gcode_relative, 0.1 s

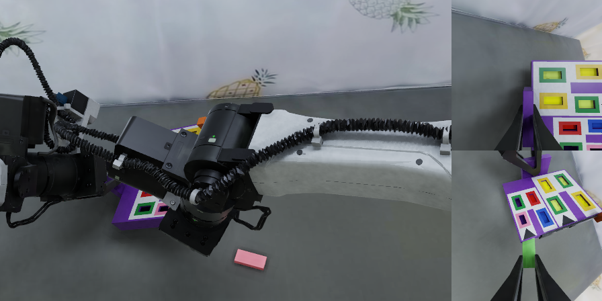R 201 39 130, 35 8 -93, 80 -53 26, 18. L 320 156 57, 40 -64 -66, -29 -77 57, 12. Camera -183 35 808, 58 -4 -81, -7 -100 0

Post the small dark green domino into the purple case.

T1 G91 G1 X1.0 Y2.4 Z0.5 A-2.8 B2.3 C0.1 S0.0
T2 G91 G1 X0.0 Y0.0 Z0.0 A0.0 B0.0 C0.0 S0.0
